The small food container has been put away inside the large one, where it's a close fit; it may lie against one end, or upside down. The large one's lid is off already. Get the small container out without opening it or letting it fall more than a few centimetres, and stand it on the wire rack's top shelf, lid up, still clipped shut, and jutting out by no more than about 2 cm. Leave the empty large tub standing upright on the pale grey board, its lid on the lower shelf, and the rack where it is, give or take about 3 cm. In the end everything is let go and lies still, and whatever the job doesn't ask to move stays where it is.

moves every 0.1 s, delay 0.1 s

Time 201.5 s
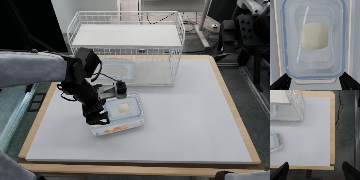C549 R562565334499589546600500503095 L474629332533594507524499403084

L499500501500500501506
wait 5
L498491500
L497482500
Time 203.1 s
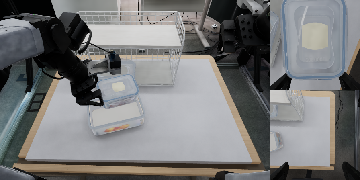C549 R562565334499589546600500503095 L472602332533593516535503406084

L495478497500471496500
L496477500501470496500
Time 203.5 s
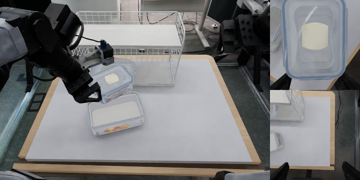C549 R562565334499589546600500503095 L469595331529592525559503419084

L496470511503469495500
L495472512504469495500
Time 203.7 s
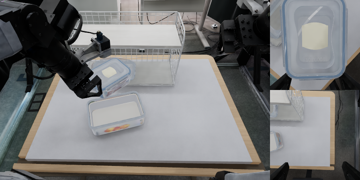C549 R562565334499589546600500503095 L469592332528592529567504426084

L495475511504469495500
L496476513504469496500
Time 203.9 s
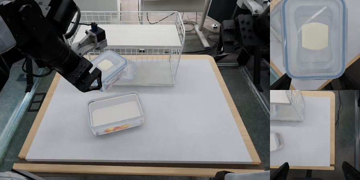C549 R562565334499589546600500503095 L468587334524590536579504439084

L496476514505469496500
L496476515505469496500
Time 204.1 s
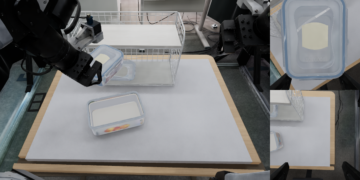C549 R562565334499589546600500503095 L468583335520589540586503450084

L495477517505469496500
L494478519504469496500
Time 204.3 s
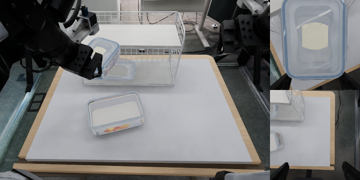C549 R562565334499589546600500503095 L467580336517588544591503458084

L494480521504468496500
L494480521504468497500
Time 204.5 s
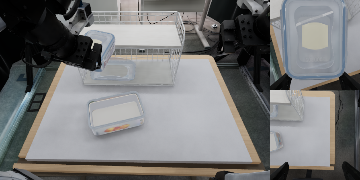C549 R562565334499589546600500503095 L466575339512587548597501475084

L495487516503476498500
L496494511502484499500
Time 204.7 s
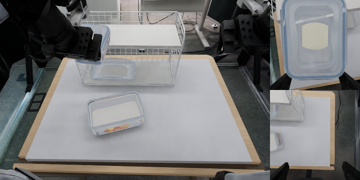C549 R562565334499589546600500503095 L466572342507586551599500487084

L496500506502490500500
L498501505501494500500
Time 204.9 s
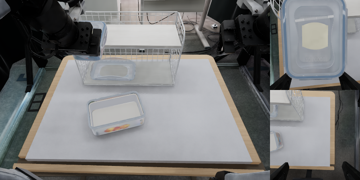C549 R562565334499589546600500503095 L465572341505586550600500491084

L500500506502496500500
L501500506502497500500
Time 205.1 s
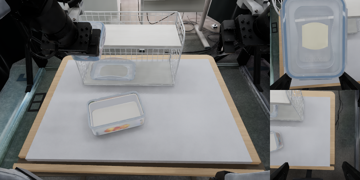C549 R562565334499589546600500503095 L465572341504586550600499493084

L501500506502498500500
L502500506
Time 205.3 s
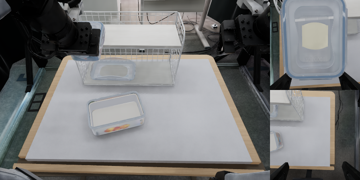C549 R562565334499589546600500503095 L465572342503586550600500494084

L502499505
L502499504
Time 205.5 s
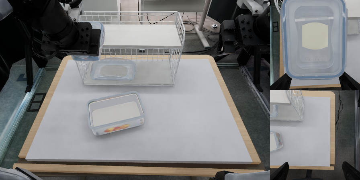C549 R562565334499589546600500503095 L465572342502586551600500495084

L502499503
hold
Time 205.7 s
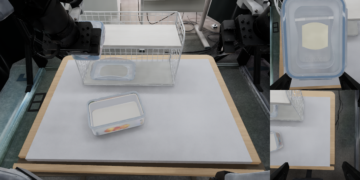C549 R562565334499589546600500503095 L465572343503585552600500495084

hold
hold
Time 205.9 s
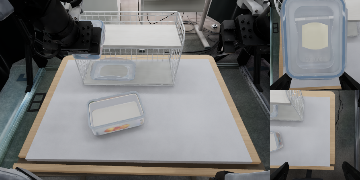C549 R562565334499589546600500503095 L465572343503585552600500495084

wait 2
L500503514
L501504529499500501500
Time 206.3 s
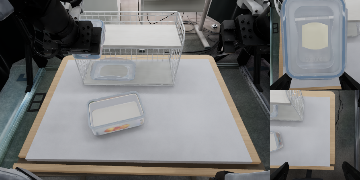C549 R562565334499589546600500503095 L465572343503585552600500495084

L502504538
L501502543499501499500
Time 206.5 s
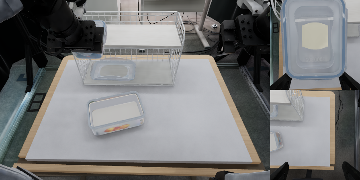C549 R562565334499589546600500503095 L466573348501586551600501496084

L501500542
L501498539
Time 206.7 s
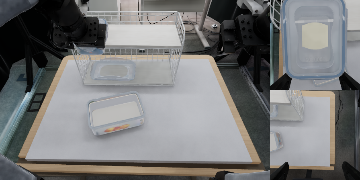C549 R562565334499589546600500503095 L466575357500587550600501497084

L503500539500503498500
L503501537499503499500
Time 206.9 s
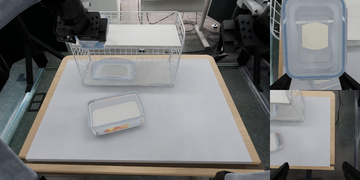C549 R562565334499589546600500503095 L466575362500587550600501497084

L502501534499502499500
L500502523498502499500
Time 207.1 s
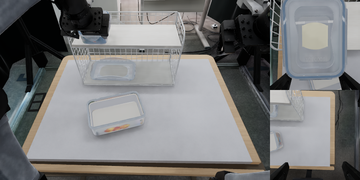C549 R562565334499589546600500503095 L467575371501586551600501497084

L498504514495502499500
L498505510494502499500
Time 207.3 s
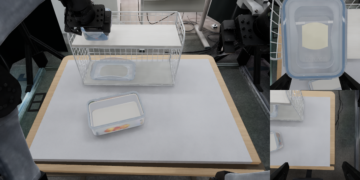C549 R562565334499589546600500503095 L467576374501586551600501497084

L498507508494502499500
L498510505493502500500
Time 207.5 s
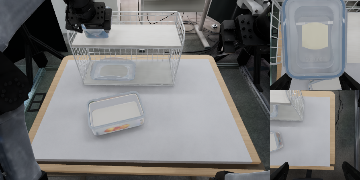C549 R562565334499589546600500503095 L467576377501586551600500497084

L497509501493502500500
L497508500493502499500
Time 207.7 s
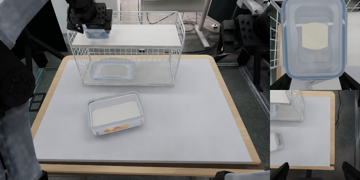C549 R562565334499589546600500503095 L467577379501587549600501497084

L497509498493502499500
L497510498492502499500
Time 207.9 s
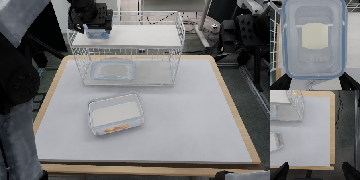C549 R562565334499589546600500503095 L467578380501588547600501497084

L498511498492502499500
L498509497493502499500
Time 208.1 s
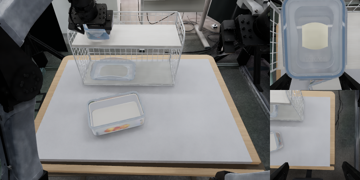C549 R562565334499589546600500503095 L467579381501589545600500496084

L497507494494502500500
L496503493495502499500
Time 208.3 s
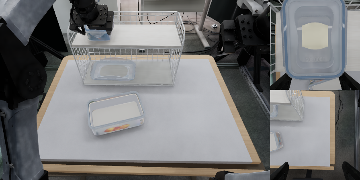C549 R562565334499589546600500503095 L468580381501590544600501496084

L497503494496501499500
L497503495496501499500
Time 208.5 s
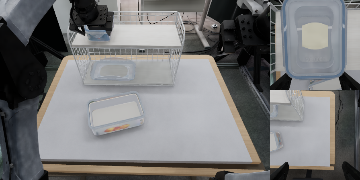C549 R562565334499589546600500503095 L467580380501590544600501496084

L497503495496501499500
L497502496497501499500
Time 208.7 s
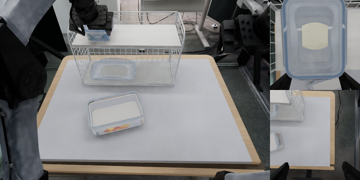C549 R562565334499589546600500503095 L467580380502590543600500496084

L498502497
L500502498
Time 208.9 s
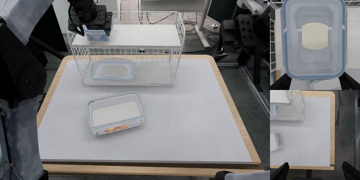C549 R562565334499589546600500503095 L467581380503591542600499496084

L500502498
L500502498
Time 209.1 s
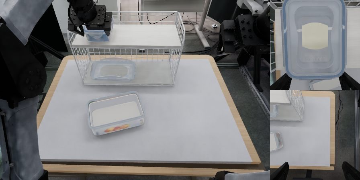C549 R562565334499589546600500503095 L467581380503591542600499495084

L500502498
L500502498
L500502498
L500502498
L499502498
L499502498
L500502498
L500502498499500501514
L500502498499500501511
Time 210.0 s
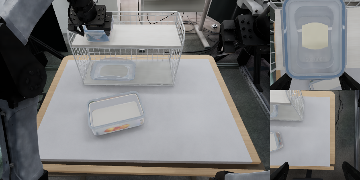C549 R562565334499589546600500503095 L467581380503591541600499495087

L500501499499500500507
hold
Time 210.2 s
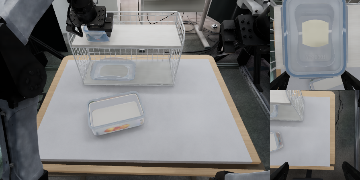C549 R562565334499589546600500503095 L466581379502592540600500495093

L501499502
L501498502
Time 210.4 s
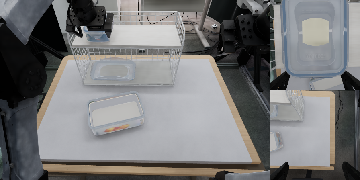C549 R562565334499589546600500503095 L466581379502592540600500495093

L501497498502500500500
L501496493
L500491482506500500500
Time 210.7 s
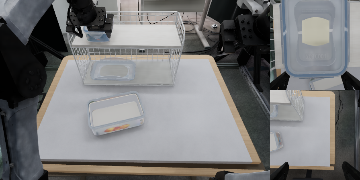C549 R562565334499589546600500503095 L466584378501593537600500495093

L499477473511500499500
L500469480513500498500
